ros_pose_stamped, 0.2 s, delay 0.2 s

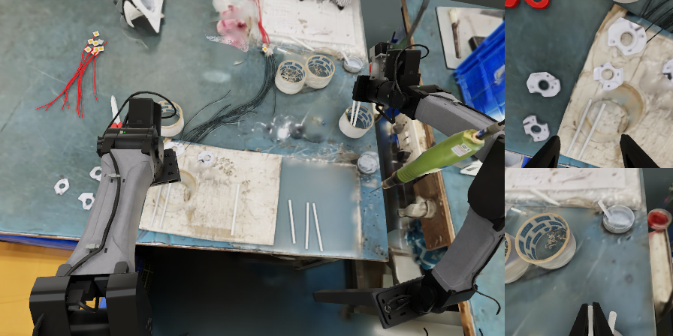R 564 -357 95, 69 -10 -72, -22 -97 -8, 6. L 419 229 89, 19 0 -98, 0 -100 1, 59. Camera 141 162 755, 34 -21 -92, -27 -96 12
right_pose: {position: {x: 0.5645, y: -0.3565, z: 0.0946}, orientation: {x: 0.919, y: -0.120, z: 0.375, w: 0.004}}
right_gripper: {position: 0.0058}
left_pose: {position: {x: 0.4193, y: 0.2286, z: 0.0887}, orientation: {x: 0.995, y: 0.002, z: 0.096, w: 0.003}}
left_gripper: {position: 0.0590}

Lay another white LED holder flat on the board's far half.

right_pose: {position: {x: 0.5647, y: -0.3567, z: 0.0939}, orientation: {x: 0.921, y: -0.120, z: 0.371, w: 0.004}}
right_gripper: {position: 0.0017}
left_pose: {position: {x: 0.3878, y: 0.3152, z: 0.0566}, orientation: {x: 0.987, y: 0.133, z: 0.092, w: -0.004}}
left_gripper: {position: 0.0597}
